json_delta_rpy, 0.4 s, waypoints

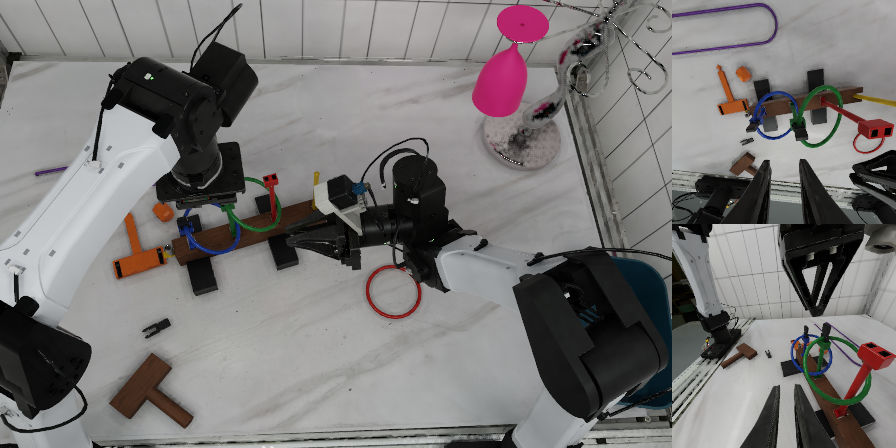R 305 16 162, -7 99 -13, 99 5 -9, 16. L 342 130 205, 13 2 -99, 16 -99 0, 27. Camera 0 11 849, 42 -7 -90, -3 -100 6

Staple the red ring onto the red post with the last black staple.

{"right": {"position": {"x": -0.3, "y": 0.0, "z": -0.2}, "rotation": {"roll": 0.0, "pitch": 0.1, "yaw": 0.1}}, "left": {"position": {"x": -50.3, "y": 36.4, "z": 20.7}, "rotation": {"roll": -0.9, "pitch": -2.7, "yaw": -24.1}, "grip": 0.30}}
